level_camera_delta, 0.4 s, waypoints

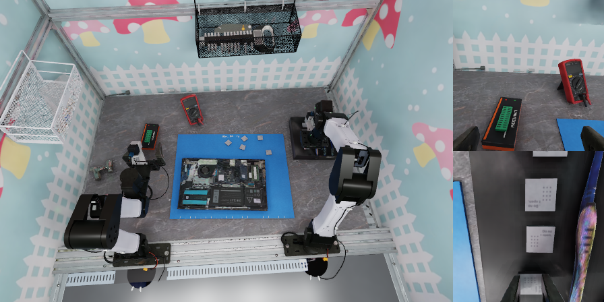R 340 889 498, -3 98 18, 100 2 2, 22. L -299 810 448, 1 5 100, 100 -8 -1, 94. Camera 948, 0 88 47, 100 0 0

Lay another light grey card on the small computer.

R505499503501504498478 L500500500
